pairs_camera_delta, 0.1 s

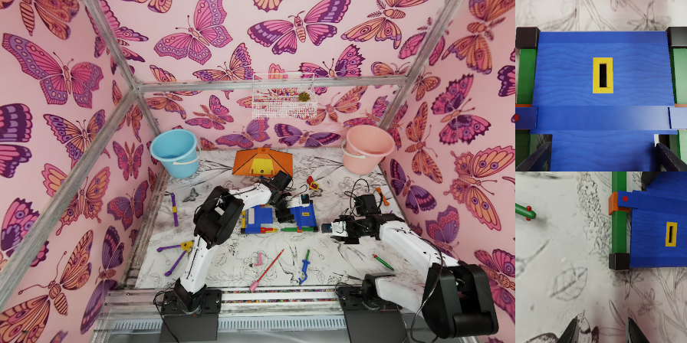R 295 238 834, -42 36 84, -2 -92 38, 34. L 149 182 930, 57 52 64, 1 78 -63, 76. Camera 872, -2 -63 -78

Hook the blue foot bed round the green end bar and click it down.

R: position x=+0 y=+0 z=+0 grip=+1 | L: position x=-5 y=+14 z=+12 rotation rx=-1.6 ry=+0.3 rz=-0.9 grip=-15
